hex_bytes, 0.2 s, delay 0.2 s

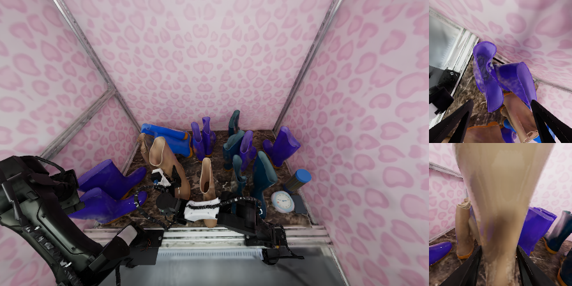R -232 561 297, -21 -5 98, 97 -16 20, 57. L -521 477 158, -43 86 25, -44 -45 78, 93. Camera 799, -1 77 64, 100 1 0

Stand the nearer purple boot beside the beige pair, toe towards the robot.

7FB8397CA7C080D830D0680B7E387287F7F87E90BD
